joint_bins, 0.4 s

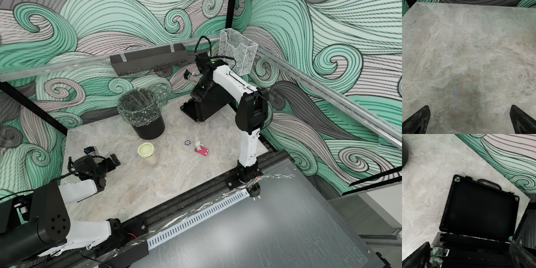R joints 4 109 109 -57 -2 -34, 479 -259 223, 54 8 -84, 55 -79 28, 96. L joints 5 89 25 30 1 -2, 374 330 53, 83 5 -56, 8 -100 4, 96. Camera -119 0 720, 53 -24 -81, -42 -91 0

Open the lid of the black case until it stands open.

136 98 95 130 132 135 255 128 128 128 128 128 128 255
